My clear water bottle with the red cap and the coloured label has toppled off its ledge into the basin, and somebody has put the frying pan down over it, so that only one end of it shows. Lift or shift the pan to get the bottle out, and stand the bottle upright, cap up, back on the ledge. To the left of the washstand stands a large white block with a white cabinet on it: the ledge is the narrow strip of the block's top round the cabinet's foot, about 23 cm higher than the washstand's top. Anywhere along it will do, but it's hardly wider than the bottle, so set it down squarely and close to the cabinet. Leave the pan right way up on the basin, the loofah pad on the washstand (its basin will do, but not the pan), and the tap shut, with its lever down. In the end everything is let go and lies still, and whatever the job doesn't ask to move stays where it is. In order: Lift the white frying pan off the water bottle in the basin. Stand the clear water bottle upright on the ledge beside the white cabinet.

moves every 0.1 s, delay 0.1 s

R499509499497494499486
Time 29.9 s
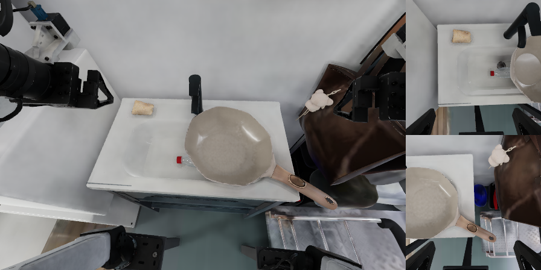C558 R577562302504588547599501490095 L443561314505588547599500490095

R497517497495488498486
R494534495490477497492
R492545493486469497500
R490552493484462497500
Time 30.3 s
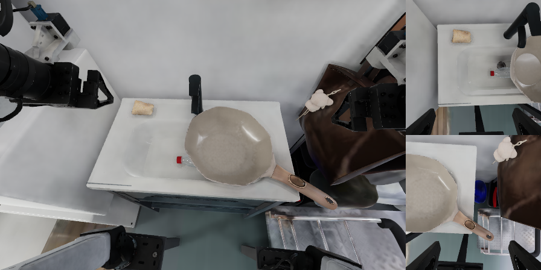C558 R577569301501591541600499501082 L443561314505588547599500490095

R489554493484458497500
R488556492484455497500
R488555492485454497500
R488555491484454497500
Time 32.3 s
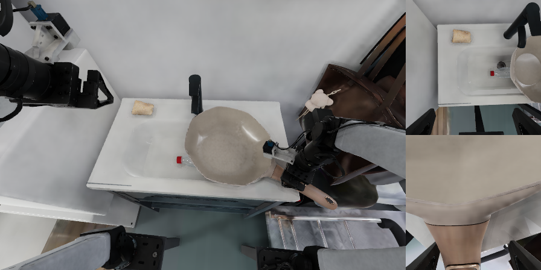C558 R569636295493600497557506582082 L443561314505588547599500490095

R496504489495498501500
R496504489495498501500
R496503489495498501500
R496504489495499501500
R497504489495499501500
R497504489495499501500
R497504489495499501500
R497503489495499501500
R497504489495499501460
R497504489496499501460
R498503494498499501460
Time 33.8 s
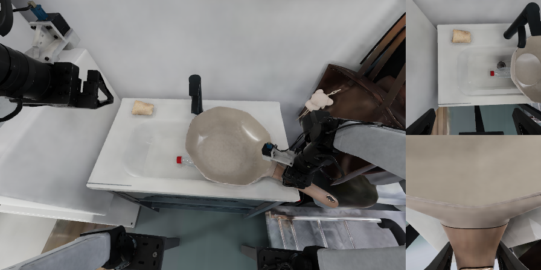C558 R568636292492599494557510582052 L443561314505588547599500490095

R500504499
R505496497499499496490 L505509501498494498500
R511487496499499492490 L511518502495488495500
R518476496499499487490 L521535502491479492500
R525465495499499483490 L528545503490471489500
R534457492499500480490 L533556504488463487500
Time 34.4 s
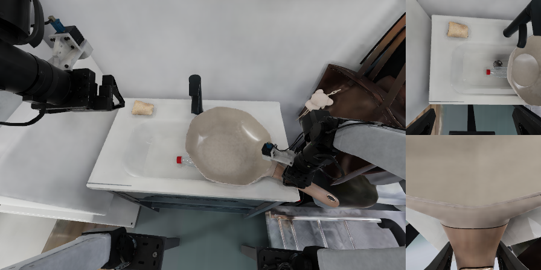C558 R569635293495600494556508582053 L449569314506591541600494499095

R538454489498501480490 L535559506488458486500
R543455486498502482490 L536561508489454486500
R550456484497503481490 L538563510489452486500
R554461483497504482490 L538564509490452487500
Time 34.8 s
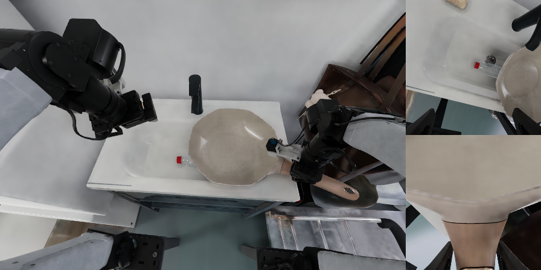C558 R574626294504600496553501585053 L462589314506596527593485533095

R555466483497505481490 L539563508492452488500
R552471485497507482490 L539564506493452489500
R550475487498508482490 L540564505493453489500
R546478488498508483490 L541563508491452489500
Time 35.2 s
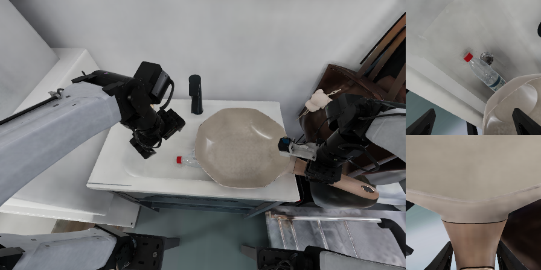C558 R580621292506600496551501586053 L475611315507598517570483569095

R543479489498507483490 L542563511489452488500
R539480490498507484490 L539558513488457489500
R534482491498506485490 L534553511488463490500
R525484492498505487490 L524542507491472492500
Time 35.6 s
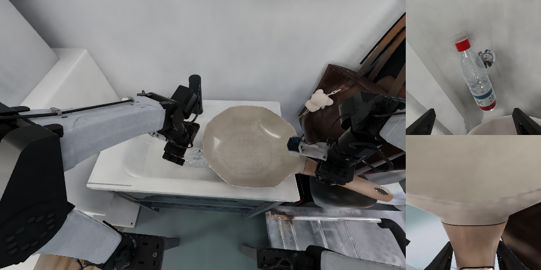C558 R587619291510599495554499584053 L487631318510599509535488593095

R519487494499504488490 L520531507494480494500
R516488495499503489490 L514522505497487496500
R514489495499503489490 L510519502497492498500
R514489495499503489490 L506513499497496499500
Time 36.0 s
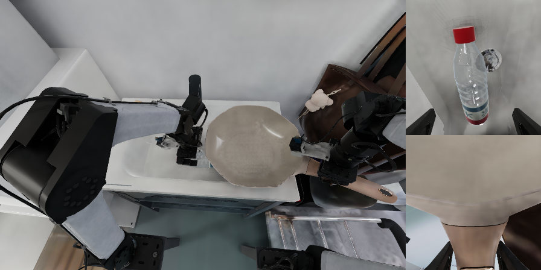C558 R588618290511599494554499584053 L492642321514599506516492598095

R514489495499503489490 L503508496497498500500
R514489495499503490490 L501504494497499500500
R514489495499503490490 L500503493497499501500
R514489495499503491490 L499504492496499502500
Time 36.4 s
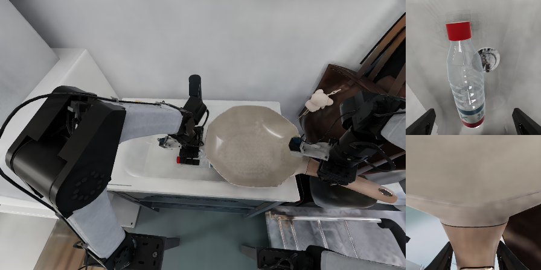C558 R587618290512599494554499584053 L494644323516598507514490599095

R514489495500503491490 L498504491496499502500
R514489495499503491490 L498504491496499502500
R514489495499503491490 L498504491496499502500
R514489495500503491490 L498504490495500502500
R514489495500503491490 L498504490495500502500
R514489495499503491490 L498504490495500502500
R514489495500503491490 L498504490495500502500
R514489495500503491490 L497504490495500502500
R514489495499503491490 L496514488495498498500
R514489495499503491490 L495524486494495494500
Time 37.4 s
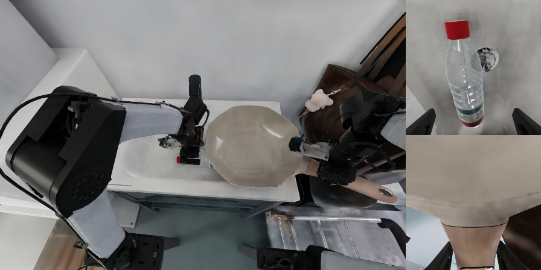C558 R587618290513599494554499584053 L494644323517598508513490599095

R514489495500503491490 L498536487494495495500
R514489495500503491490 L501543492495496497500
R514489495500503491490 L505539499498497498500
R514489495500503491490 L505533501
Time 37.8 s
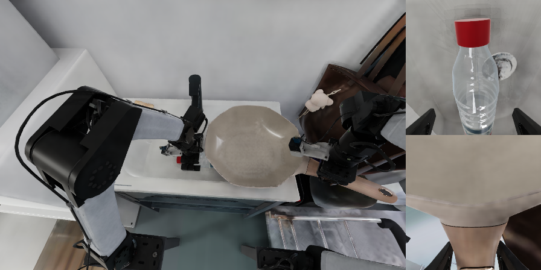C558 R588618290513599494554499584053 L494654320520598504511494599095

R514489495499503491490 L504524500
R513490495500503491490 L503520499
R512492497500502493490 L501513496
R510493498500502494490 L500509494
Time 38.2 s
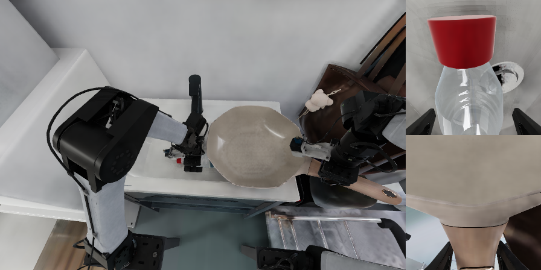C558 R588617289515599493556497583053 L495661322521597506509492599095

R510494499500501494490 L499506493
R510494499500501494490 L498505491497500501500
R510494499500501494490 L497505490496500501500
R510494499500501494490 L497506490496500501500
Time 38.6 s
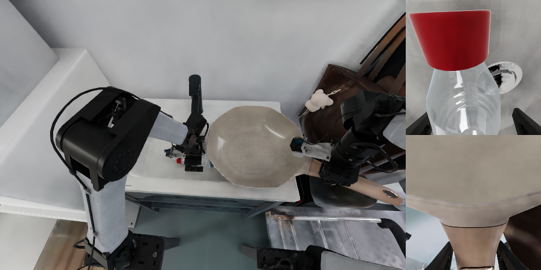C558 R589617289516599493556497583053 L496661323522597507508491599095

R510494499500501494490 L497506490496500502500
R510494499500501494490 L497506490496500502500
R510494499500501494490 L497506490496500502500
R509494499500501494490 L497506490496500502500
R508495500500501495490 L496506490496500502500
R507496500500501496490 L496506490496500502500
R506497501 L496505491496500502500
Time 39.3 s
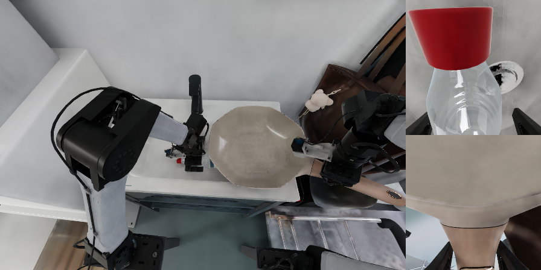C558 R590616288518598492556496583053 L496661322522597507509491599095

R506497502 L496504491497500501500
R505497502 L497504491497500501500
R506497502 L497504491497500501500
R506497502 L497504492497500501500
R506497502 L497504492497500501500
R506497502 L497504492497500501500
R505497502 L497504492497500501500
R505497502 L497504492497500501500
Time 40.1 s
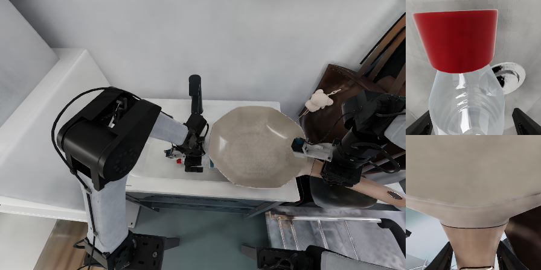C558 R590616288518598492557496582053 L496662322522597506509492599095

R504498502 L497504493497500501500
R503498503 L498503494
R503499503 L498502496
R503499503 L499501497
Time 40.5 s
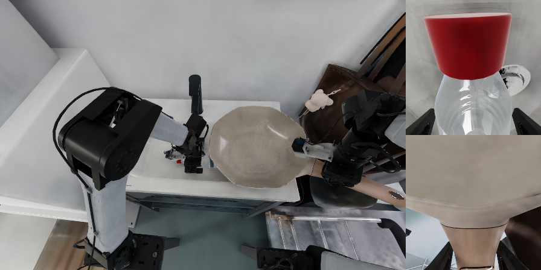C558 R590616288519598492557496582053 L496663321522597505509493599095

R503499503 L499501497
R503499503 L499501497
R503499503 L499501497
R503499502 L499501497
R502499502 L499501497
R501500502 L499501497
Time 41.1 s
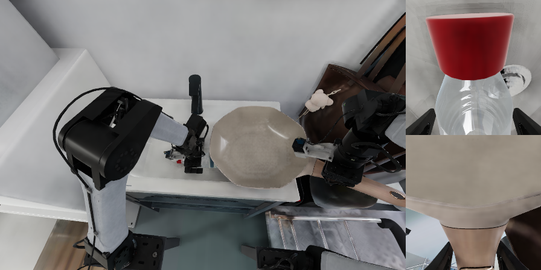C558 R591616288520598491557496582053 L496663321522597505509493599095

L499500498
hold
hold
R501500502
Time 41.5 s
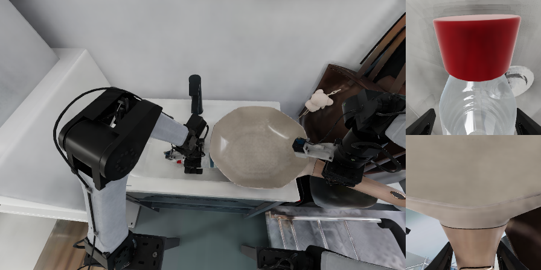C558 R591616288520598491557496582053 L495663320521598504509494599095

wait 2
R500500502
hold
L500500500500500500460
L500500500500500500460
L500500500500500500466
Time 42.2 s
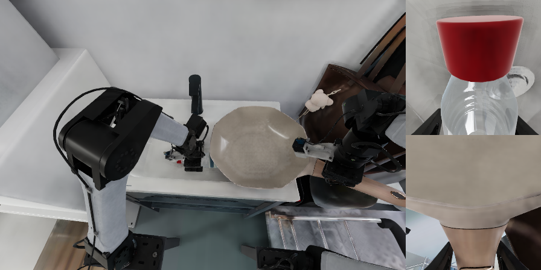C558 R591616288520598491557495582053 L495663320521598504509494599070

L499500499500500500480
L499500499500500500480
L499500499500500500480
L490493500500500502490
L481485500
L467474500500500505490
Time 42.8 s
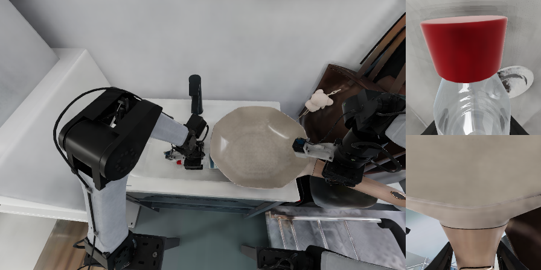C558 R591616288520597491557495582053 L495663320521598504509494599062

L456462500500500507490
L454451507503501508490
L458446513506502508490
L464452510506504508490
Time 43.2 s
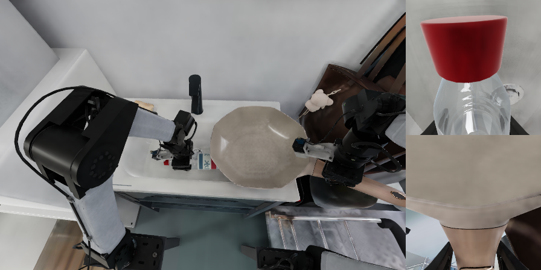C558 R591616288521597491557495582053 L482655318513599500506499600062

L468460507504504508490
L479475507503504506490
L489485509504503504490
L496490513506502501490
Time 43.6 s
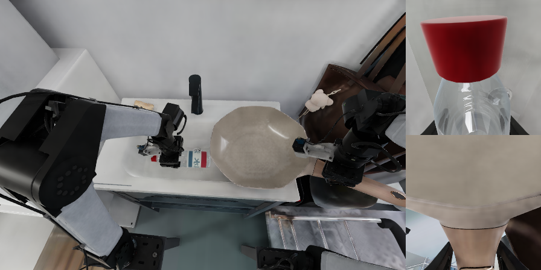C558 R591616288521597491557495582053 L474648316506600499508501600062

L499493515506502500490
L500493515506502499490
L500492515506502499490
L500492514506501499490
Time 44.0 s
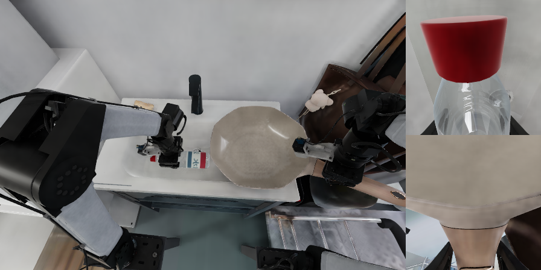C558 R591616288521597491556495582053 L473648316505600499509501600062

L500492514506501499490
L499493514506501500490
L499493514506501500490
L499492514506501500490
L499493513505501499490
L500493513505501499490
L500493513505501499490
L500492513505501499490
L500492513505501499490
L500492513505501499490
L493481515506501500490
L486470516506502502490
L473451520509503508490
L463434525512505514490
